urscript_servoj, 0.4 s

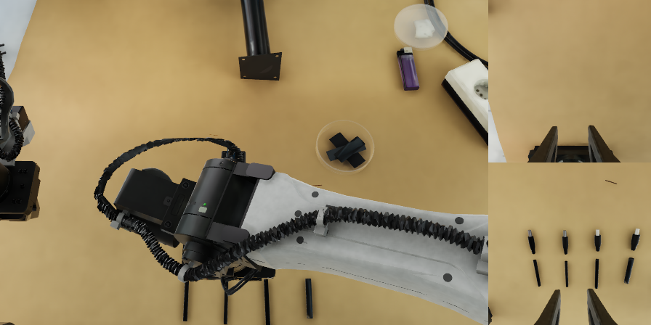R joints 70 108 86 -67 5 71, 135 22 101, 9 0 -100, -1 -100 0, 26. L joints -1 75 51 -67 0 -1, 198 308 94, -1 0 -100, 0 -100 0, 30. Camera 2 -3 711, 40 2 -92, 1 -100 -1
servoj([1.2269, 1.8851, 1.5077, -1.1638, 0.0881, 1.2368]) # right
rq_move(184) # right
servoj([-0.0150, 1.3121, 0.8931, -1.1638, -0.0001, -0.0128]) # left
rq_move(173) # left

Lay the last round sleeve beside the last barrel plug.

servoj([1.2244, 1.8726, 1.5077, -1.1802, 0.0881, 1.2257]) # right
rq_move(181) # right
rq_move(171) # left
